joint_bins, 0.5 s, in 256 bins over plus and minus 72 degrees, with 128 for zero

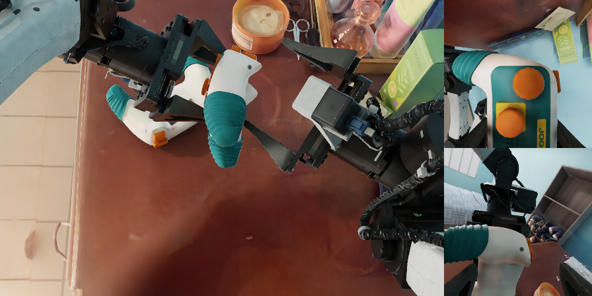R joints -1 69 22 51 -56 -25, 305 -96 238, 57 82 4, 72 -52 47, 89. L joints -20 113 90 -53 67 -90, 327 -53 186, -23 -90 -38, 91 -33 24, 63. Camera 3 0 703, 44 -8 -89, -4 -100 7

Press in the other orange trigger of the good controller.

112 121 123 129 112 131 244 124 124 128 116 104 146 130
